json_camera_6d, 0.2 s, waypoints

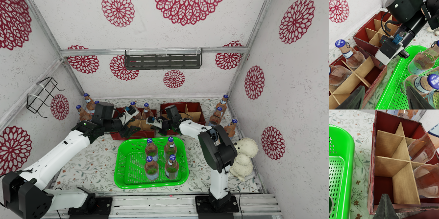R -74 111 882, -80 21 56, 8 -89 45, 0. L -146 77 744, 68 4 73, 53 66 -54, 63. Camera 865, -1 -67 -74
{"right": {"position": [-0.074, 0.111, 0.882], "rotation": [-0.590, -0.412, -0.695, 0.083, -0.887, 0.455], "gripper": 0.000}, "left": {"position": [-0.146, 0.077, 0.744], "rotation": [0.501, -0.754, -0.426, 0.531, 0.656, -0.536], "gripper": 0.063}}

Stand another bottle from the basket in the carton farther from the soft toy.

{"right": {"position": [-0.070, 0.121, 0.887], "rotation": [-0.612, -0.428, -0.665, 0.084, -0.872, 0.483], "gripper": 0.000}, "left": {"position": [-0.138, 0.118, 0.723], "rotation": [0.566, -0.718, -0.405, 0.410, 0.671, -0.618], "gripper": 0.064}}
